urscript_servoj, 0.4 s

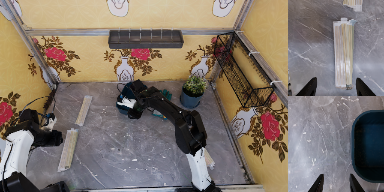R joints 34 122 106 -52 -16 -33, 391 11 116, 15 43 -89, 94 -34 0, 40. L joints 22 72 55 -58 6 22, 238 384 126, 28 -1 -96, 0 -100 1, 62. Camera -114 -39 882, 64 -2 -77, -3 -100 0
servoj([0.5988, 2.1284, 1.8516, -0.9063, -0.2838, -0.5819]) # right
rq_move(145) # right
servoj([0.3902, 1.2558, 0.9591, -1.0194, 0.1013, 0.3821]) # left
rq_move(83) # left

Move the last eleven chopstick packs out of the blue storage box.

servoj([0.5922, 2.1180, 1.8815, -0.8238, -0.2780, -0.5902]) # right
rq_move(144) # right
